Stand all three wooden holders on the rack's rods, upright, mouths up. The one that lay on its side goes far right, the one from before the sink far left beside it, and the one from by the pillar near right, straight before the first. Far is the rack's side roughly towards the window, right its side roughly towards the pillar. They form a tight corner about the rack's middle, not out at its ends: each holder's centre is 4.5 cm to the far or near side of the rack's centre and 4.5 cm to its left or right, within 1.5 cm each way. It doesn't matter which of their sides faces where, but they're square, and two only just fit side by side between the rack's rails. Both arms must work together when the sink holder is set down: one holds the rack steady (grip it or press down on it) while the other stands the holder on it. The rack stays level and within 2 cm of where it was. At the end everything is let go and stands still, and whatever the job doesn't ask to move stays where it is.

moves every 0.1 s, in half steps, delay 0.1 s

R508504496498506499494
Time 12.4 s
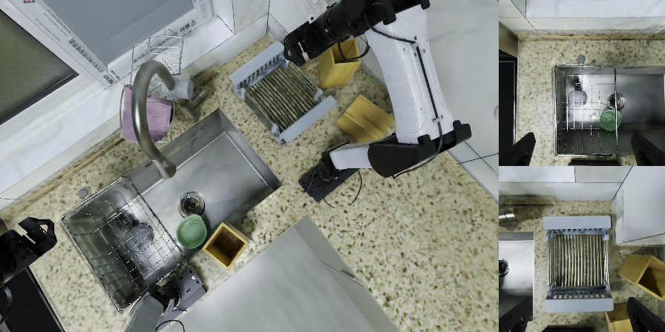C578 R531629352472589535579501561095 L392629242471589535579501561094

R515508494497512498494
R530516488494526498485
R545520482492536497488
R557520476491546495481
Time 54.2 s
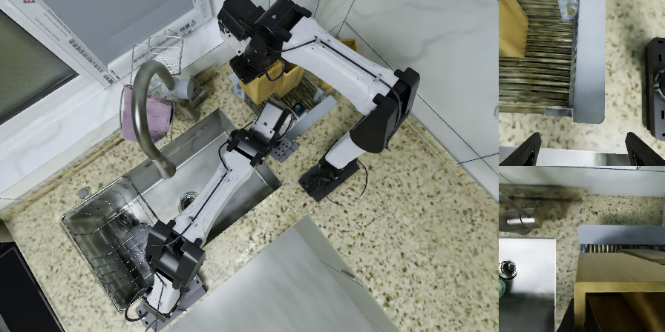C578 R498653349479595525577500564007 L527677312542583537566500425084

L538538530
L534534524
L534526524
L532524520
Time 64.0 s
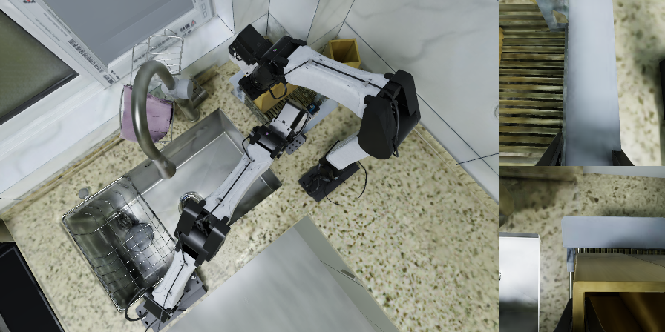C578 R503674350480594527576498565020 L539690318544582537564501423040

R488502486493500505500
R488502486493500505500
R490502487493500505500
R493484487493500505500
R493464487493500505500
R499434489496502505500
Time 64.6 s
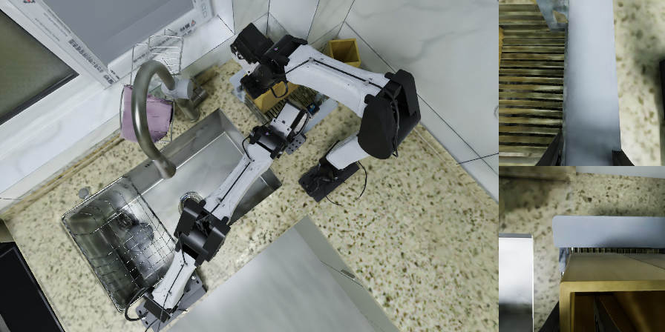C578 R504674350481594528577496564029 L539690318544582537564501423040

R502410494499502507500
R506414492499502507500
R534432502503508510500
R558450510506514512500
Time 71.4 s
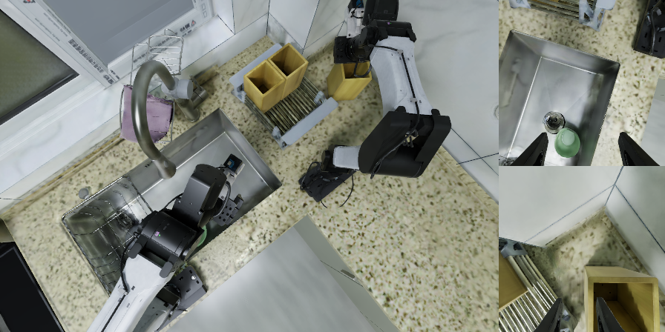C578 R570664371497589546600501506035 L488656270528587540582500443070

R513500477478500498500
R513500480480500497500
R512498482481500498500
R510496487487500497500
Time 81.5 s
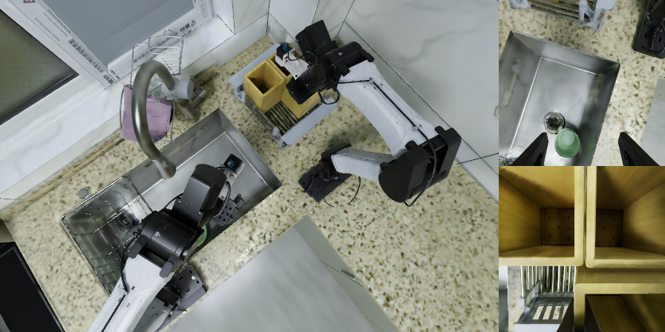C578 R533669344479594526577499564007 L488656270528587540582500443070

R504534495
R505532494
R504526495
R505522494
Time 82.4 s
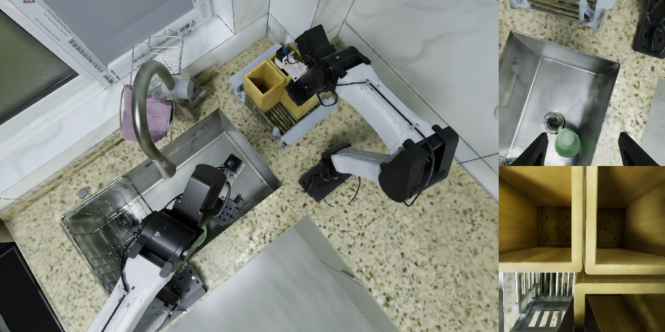C578 R533672344479594526577500564007 L488656270528587540582500443070

R502508494
R501504498
hold
hold
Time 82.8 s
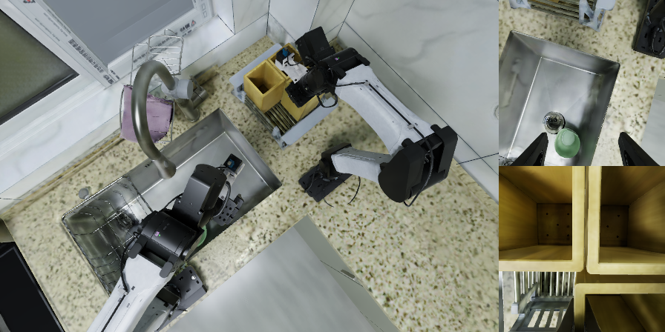C578 R534674344478594525576500564007 L488656270528587540582500443070

hold
hold
R501502498499500502523
R501502498499500502523
R500502497500500500518
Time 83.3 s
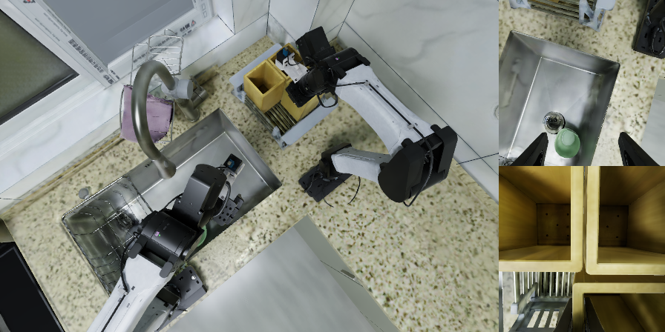C578 R534674344478594526576500564020 L488656270528587540582500443070

R501502493
R501504493
R502504494
R505488491
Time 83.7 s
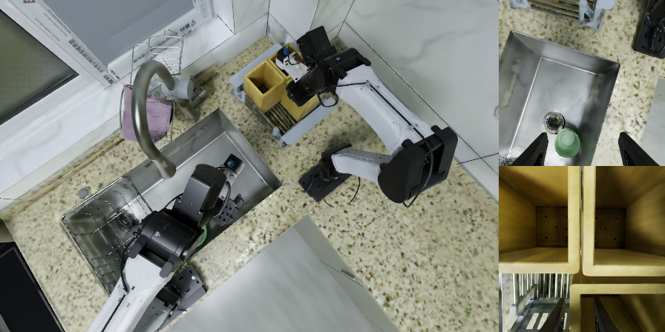C578 R534673345478594526577500564029 L488656270528587540582500443070

R506470489
R508436486
R509406489
R511394489
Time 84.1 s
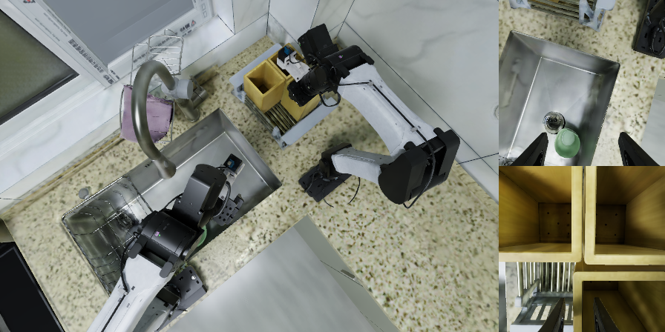C578 R534667344478594526577500564029 L488656270528587540582500443070

R515402481
R517428475492500497500
R514450476490500497500
R512476479490500497500
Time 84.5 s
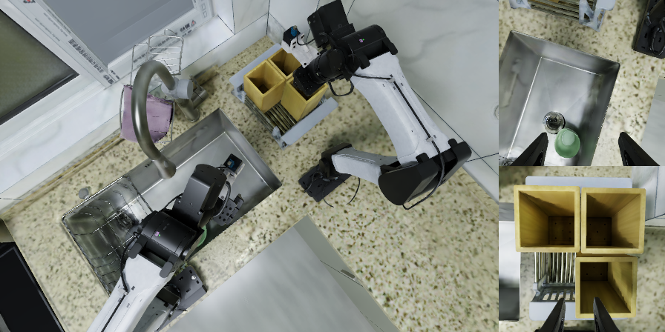C578 R535653343477593529577499564029 L488656270528587540582500443070

R507490485491500495500
R505496491492500497500
R502494497
R502492501
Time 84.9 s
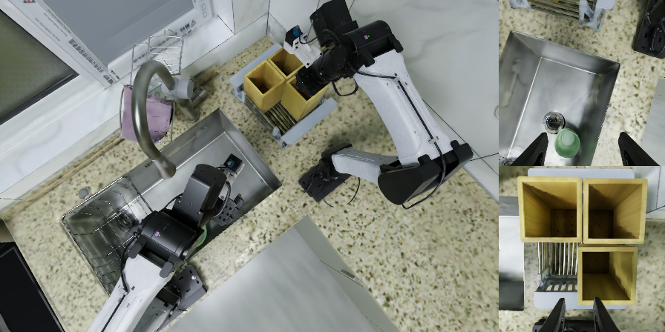C578 R536652341478594525577501564029 L488656270528587540582500443070

R499492502
R499494502
hold
hold
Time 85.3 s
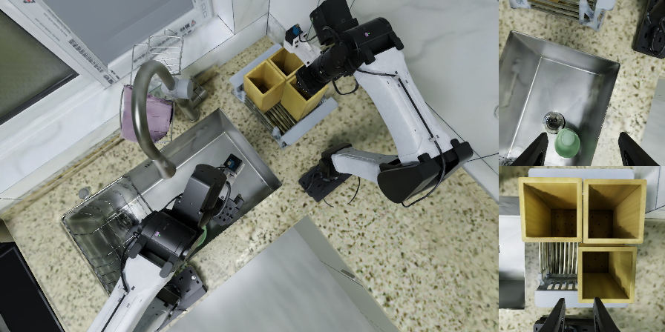C578 R536651341478594525577501564029 L488656270528587540582500443070

hold
hold
hold
hold
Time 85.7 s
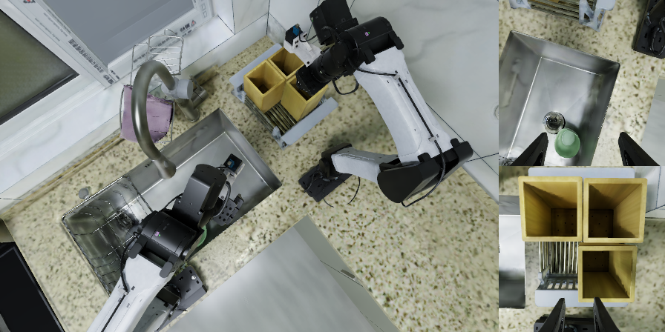C578 R536651341478595524577501564029 L488656270528587540582500443070

hold
hold
hold
hold
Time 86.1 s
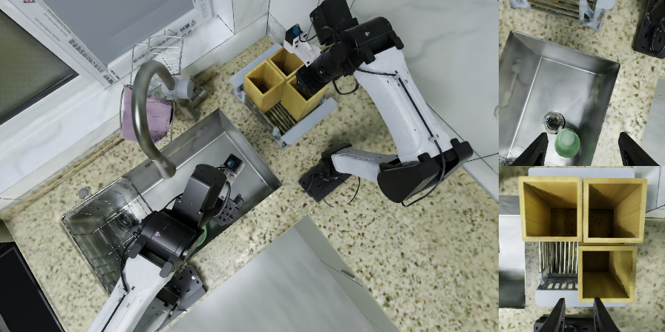C578 R536651341478595524577501564029 L488656270528587540582500443070

hold
hold
hold
hold
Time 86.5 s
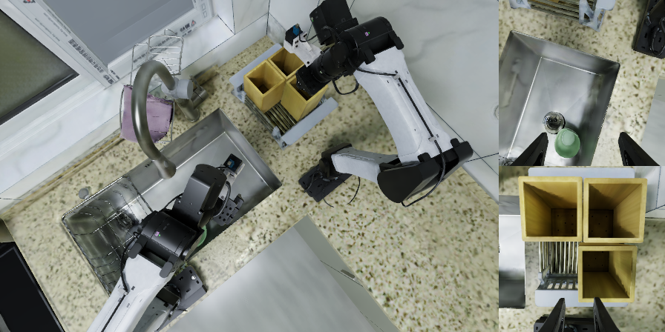C578 R536651341478595524577501564029 L488656270528587540582500443070

done
